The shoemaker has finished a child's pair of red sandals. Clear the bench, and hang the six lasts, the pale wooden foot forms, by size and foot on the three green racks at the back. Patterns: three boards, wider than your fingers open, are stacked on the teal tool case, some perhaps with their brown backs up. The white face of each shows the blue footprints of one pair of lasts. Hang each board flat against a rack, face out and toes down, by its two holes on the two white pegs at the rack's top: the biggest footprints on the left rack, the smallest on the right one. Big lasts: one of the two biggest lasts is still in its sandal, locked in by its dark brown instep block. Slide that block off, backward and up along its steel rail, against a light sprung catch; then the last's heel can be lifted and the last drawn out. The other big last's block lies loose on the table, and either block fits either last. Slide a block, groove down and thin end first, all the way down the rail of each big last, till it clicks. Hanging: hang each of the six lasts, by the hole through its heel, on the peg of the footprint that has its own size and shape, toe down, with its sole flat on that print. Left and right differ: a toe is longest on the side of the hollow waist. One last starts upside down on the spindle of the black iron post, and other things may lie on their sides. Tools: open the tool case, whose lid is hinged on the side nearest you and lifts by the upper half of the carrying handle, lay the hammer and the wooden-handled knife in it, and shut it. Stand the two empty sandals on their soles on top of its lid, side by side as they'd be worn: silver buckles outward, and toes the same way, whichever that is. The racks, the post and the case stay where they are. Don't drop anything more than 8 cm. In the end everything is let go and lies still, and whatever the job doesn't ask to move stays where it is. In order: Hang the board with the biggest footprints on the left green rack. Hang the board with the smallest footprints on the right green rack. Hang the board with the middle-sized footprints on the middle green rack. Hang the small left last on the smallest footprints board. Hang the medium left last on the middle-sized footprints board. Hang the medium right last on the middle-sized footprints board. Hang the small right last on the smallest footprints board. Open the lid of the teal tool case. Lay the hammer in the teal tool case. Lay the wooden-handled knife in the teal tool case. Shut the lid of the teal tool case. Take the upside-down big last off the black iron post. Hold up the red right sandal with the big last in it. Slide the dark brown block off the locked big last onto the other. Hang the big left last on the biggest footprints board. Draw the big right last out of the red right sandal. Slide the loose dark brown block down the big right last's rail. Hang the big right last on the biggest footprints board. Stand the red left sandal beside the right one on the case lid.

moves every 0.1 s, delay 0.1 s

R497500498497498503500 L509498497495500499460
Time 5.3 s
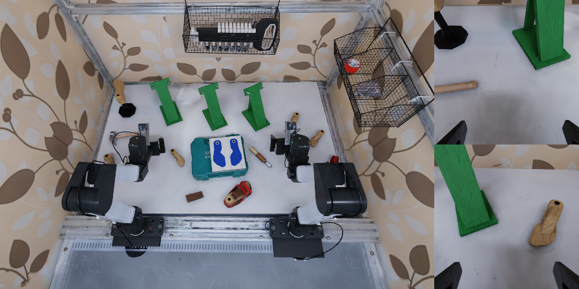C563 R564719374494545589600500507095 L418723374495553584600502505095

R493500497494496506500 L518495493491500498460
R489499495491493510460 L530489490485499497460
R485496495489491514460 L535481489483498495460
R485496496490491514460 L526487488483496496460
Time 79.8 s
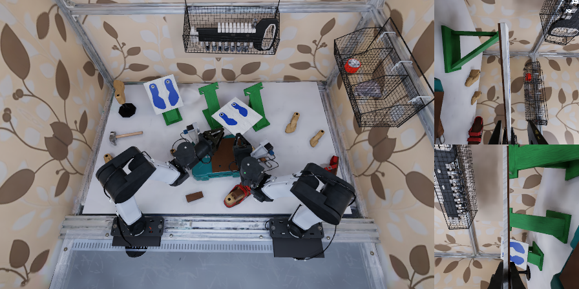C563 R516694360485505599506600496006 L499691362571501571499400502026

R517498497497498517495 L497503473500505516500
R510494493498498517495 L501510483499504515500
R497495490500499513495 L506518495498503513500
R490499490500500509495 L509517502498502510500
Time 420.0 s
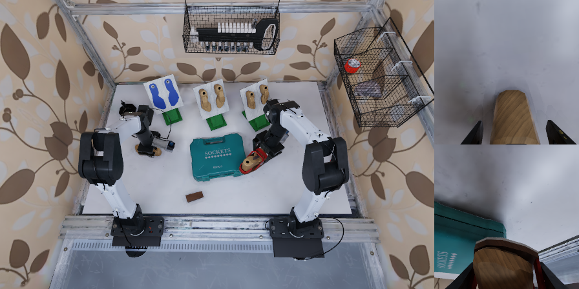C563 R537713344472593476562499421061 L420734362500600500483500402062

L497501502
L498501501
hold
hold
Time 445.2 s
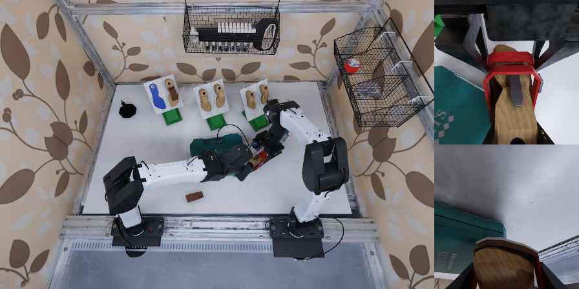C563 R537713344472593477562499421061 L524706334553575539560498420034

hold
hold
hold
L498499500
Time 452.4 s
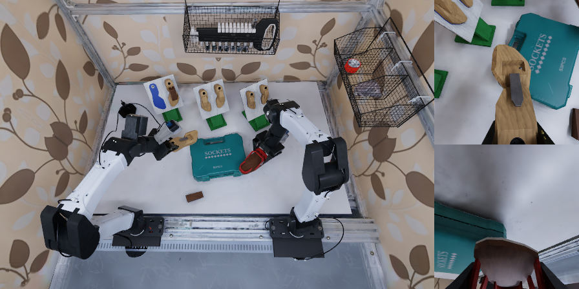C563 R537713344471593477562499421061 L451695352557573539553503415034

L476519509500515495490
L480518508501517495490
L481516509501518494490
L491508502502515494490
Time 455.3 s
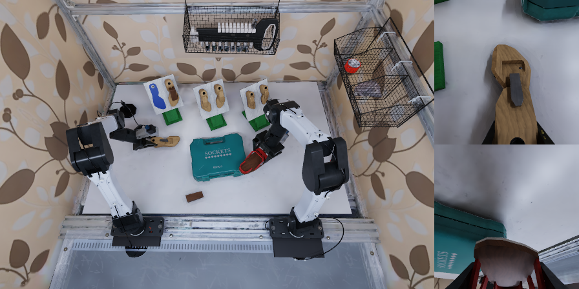C563 R537713344471593477562499421061 L423730373569571514513508401034

L508505483492500496490
L506504485493500498490
L504503488494500499490
L503503490495500500490
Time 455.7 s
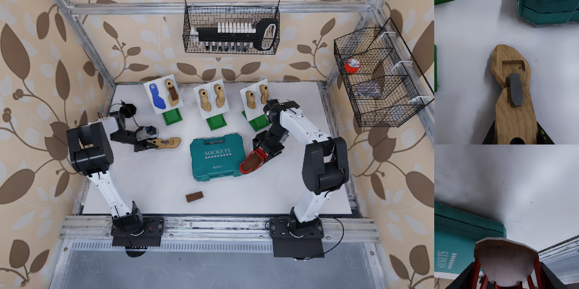C563 R537713344471593477562499421061 L424731371571569513513505401034

L503503490495500500490
L502502491495500500490
L502503492495500500490
L502503492495500500490
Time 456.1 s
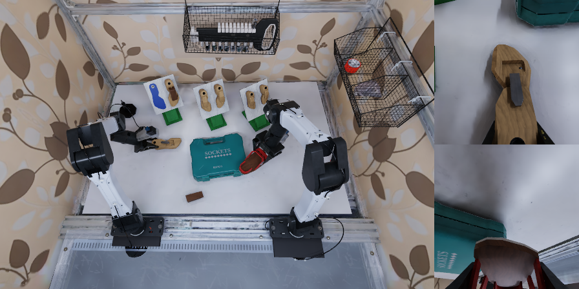C563 R537713344471593477562499421061 L425731370571569512513504401034

L501502494497500500490
L500502496
L500502497
L500502497
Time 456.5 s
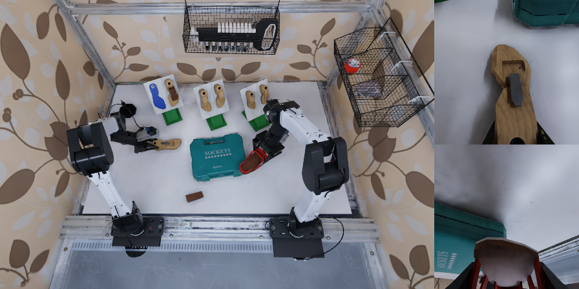C563 R537713344471593477562499421061 L425731369572569511513502401034

L500502497
L500502497
R491495499500504499490 L501501496498501501490
R482490499501507499490 L503499495497501501490
R470484500502513499490 L503499495497501501530
R461479501503517499490 L502499497498501501530
R467480504504516500490 L500499500500500501526
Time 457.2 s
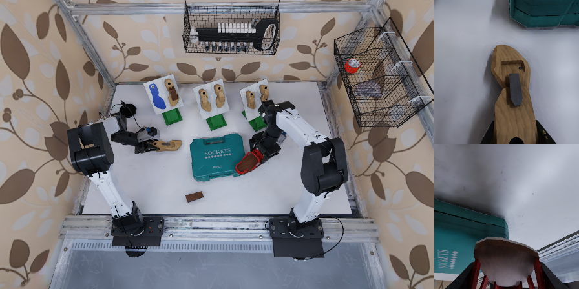C563 R530711342473593477556496417061 L426732366571570506511497401062

R464483506504519500490 L494494509504499500500
R460487507504522499490 L490492515507498500500
R464490507504519500490 L490492516508498500500
R464495508505519500490 L483484516508498500500
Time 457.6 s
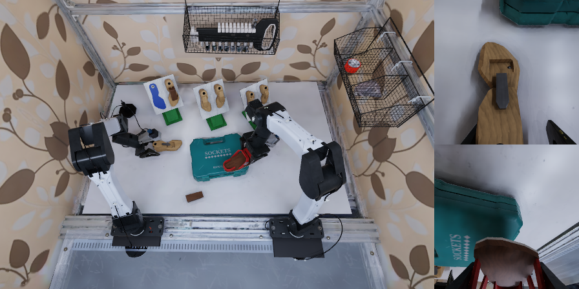C563 R519708341471594482543496410061 L426732365571571504511495401063

R469499510505519500490 L477478515508498500500
R475499511505516500490 L478477515509499500500
R481502509505512500490 L479476514509500500500
R488505510504509500490 L482476512509501500500
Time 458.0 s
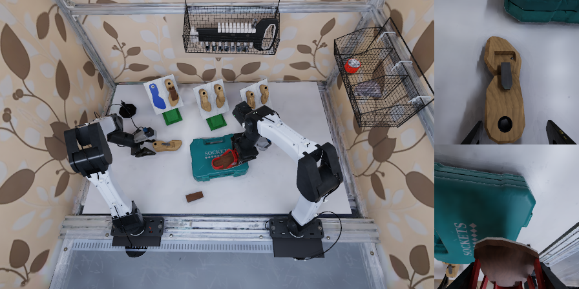C563 R511708341470595487530497405061 L421730364571571505513494401063

R492507509504507500490 L482475513509501500500
R494508507503505500490 L483477514510500500500
R496511505502503500490 L489482513509500500500
R496512505502502500490 L494486512508501500500
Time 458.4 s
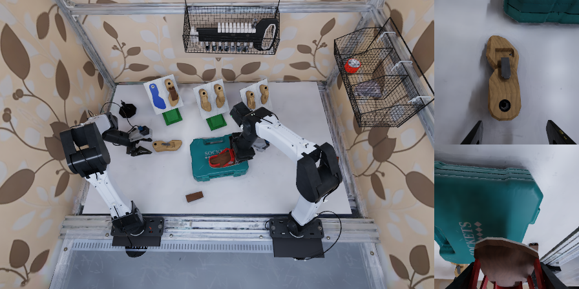C563 R510709343469595490525498403061 L418727364571570505513493401063

R497513504 L496487513508501500500
R497514504 L497488513508501501500
R497515504 L498489514509501501500
R497513505 L497489515509500501500
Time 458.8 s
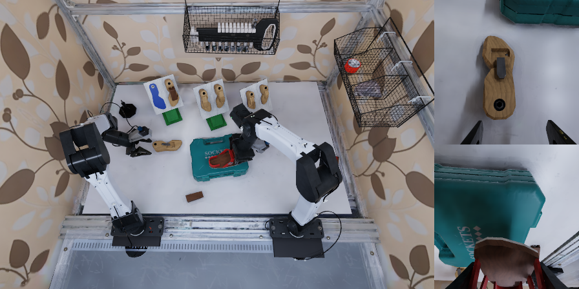C563 R510711343469595491524498403061 L419727363571570503512492401063

R497511505 L497489515509500500500
R497509504 L497489515509500500500
R497508504 L496489515509500500500
R498508503 L496489515509500500500
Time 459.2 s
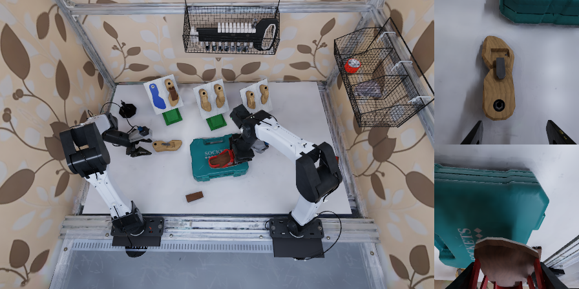C563 R510712343468594491524499403061 L419727363571570503512492401063

R498508503 L496489515509500500500
R498507502 L496489515509500500500
R499505501 L497490514508500500500
R499502501 L499491510507500500500
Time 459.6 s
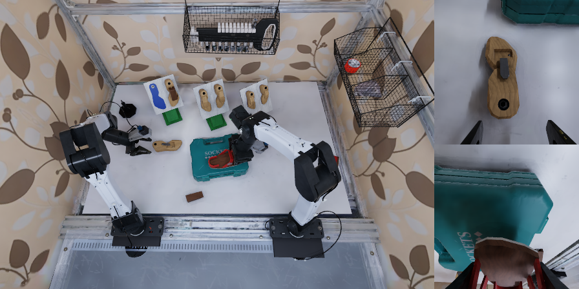C563 R509714343469595492524500403061 L418725365571570505512495401063

L500494507505500500500
L500496504
hold
hold
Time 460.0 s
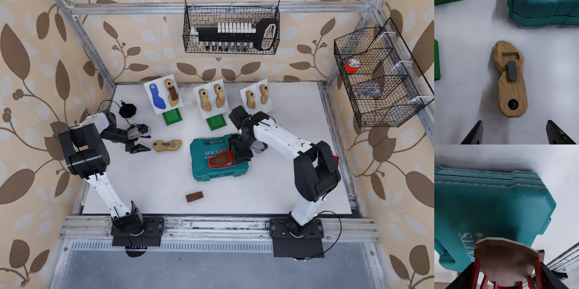C563 R509714344469595493524500403061 L418724367571570508512500401063

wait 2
R500505500501500499490
R500510500
R500509500
R499509501
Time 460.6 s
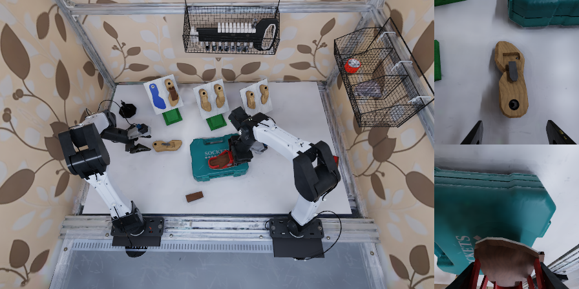C563 R509716343470595492524500403061 L418724367571570508512500401063

R499508503
R499509502
R499510502
R499509502
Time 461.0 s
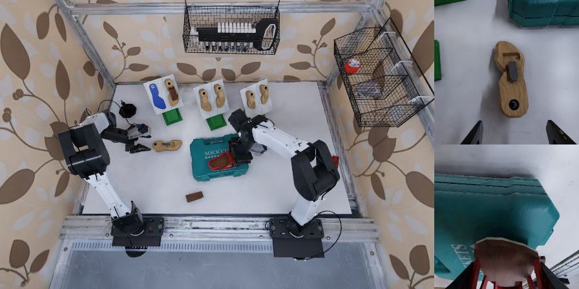C563 R509719343470595492524500403061 L418724367571570509512500401063

R499509503
R499507502
R499504502
R499501502
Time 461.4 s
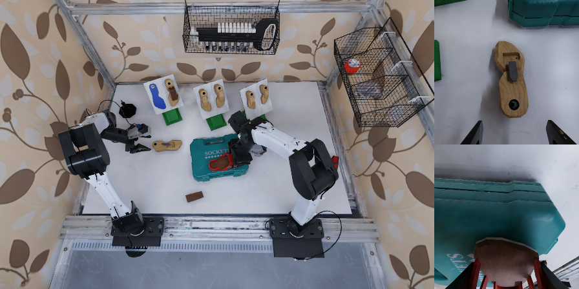C563 R509721343470595493524500403061 L418724367571570509512500401063

R499500502
R499500502
R499500502
hold
hold
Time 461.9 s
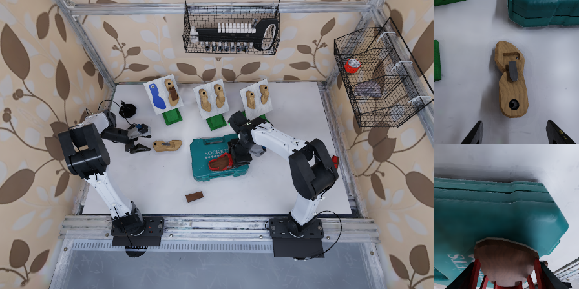C563 R509721344470595493524501403061 L418724367571570509512500401063

hold
hold
R502499501500501500514 L505493492498499502500
R503498502501500500514 L511487485498498503500
R508480504502501501513 L520473471496496507491
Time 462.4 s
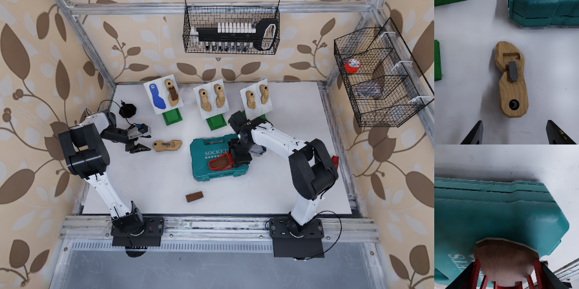C563 R509721344470595493524501403073 L419722366571570509513500401063

R512463507503501502500 L528464461494495511491
R512457505503500502500 L528468459493494513495
R511455505504500503500 L525477460491492513500
R510462499502499502500 L521489459488490512500
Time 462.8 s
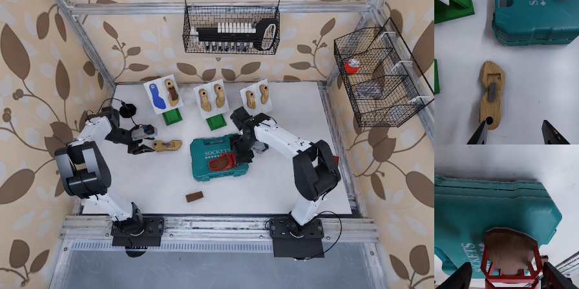C563 R511714346468595496522504403073 L429709356563577511514503401054

R509474496 L513499468488491509500
R506487496499498500500 L513505468490491509500
R503496496499498499500 L515510466491491509500
R501502497499499499500 L520511461493492510500
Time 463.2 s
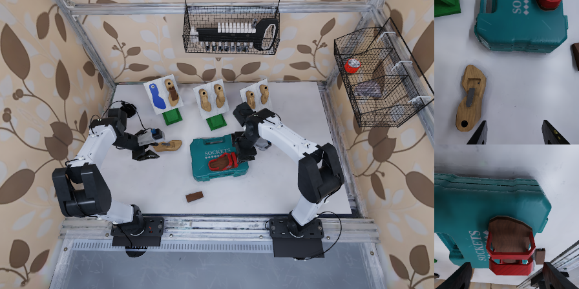C563 R512711345469595495522502403073 L435707345556583508520496402054

R500502497 L514508473496493508500
R501502498 L511512478498492506500
R501502498 L512519476498492505500
R501502498 L517523470499492505500
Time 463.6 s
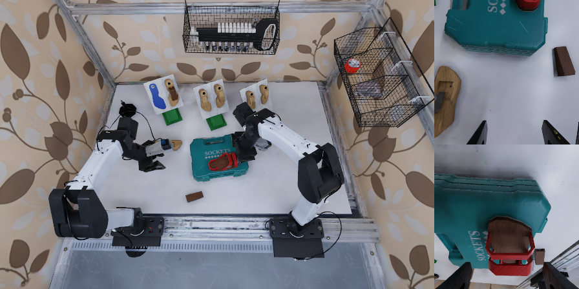C563 R512711345469595495522502403073 L441709334551586507523494403054

R501502498 L513517479501494504500
R501501498 L512516484503493503500
R501501498 L513520484503492502500
L518525477503493502500
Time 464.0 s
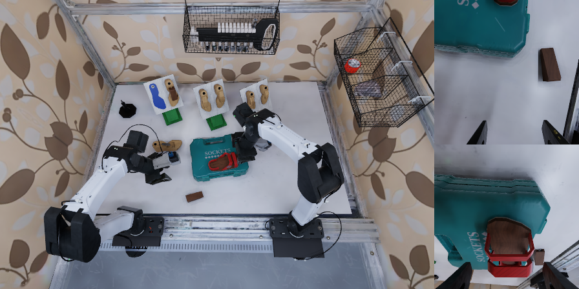C563 R512711345470595494522501403073 L447714324549587507525494403054

L513519485503493502500
L513517488504492501500
L515518488505492500500
L518521482505493500500
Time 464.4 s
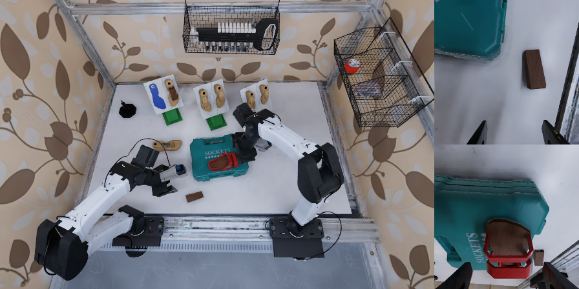C563 R513711345470595494522501403073 L453719314548587508525495403054

L514516489505492499500
L512513496505490499500
L511511500505490499500
L511510500504491499500
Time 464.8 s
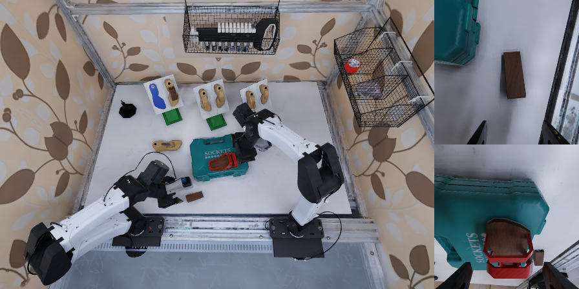C563 R513711345470595494522501403073 L457724306548587510526497403054

L510509502504492499500
L507506506504492499500
L506506509505493499500
L506507511505494499500
